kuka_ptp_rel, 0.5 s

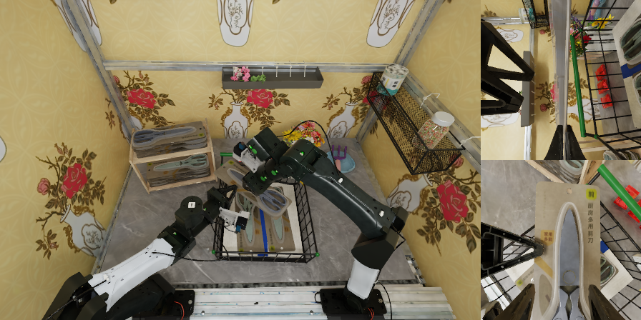R joints 50 104 120 -74 1 0, 286 19 285, 34 38 -86, 76 -66 1, 54. L joints -38 59 27 27 4 92, 284 76 240, 75 -65 -10, -6 8 -99, 3. Camera -127 57 884, 64 0 -77, -1 -100 0

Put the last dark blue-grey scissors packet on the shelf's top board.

R: PTP_REL {A1 2.17, A2 -5.75, A3 -6.85, A4 3.10, A5 7.98, A6 11.78}
R: GRIP(54.6)
L: PTP_REL {A1 2.85, A2 -13.49, A3 0.68, A4 -19.35, A5 -10.94, A6 1.47}
L: GRIP(0.0)
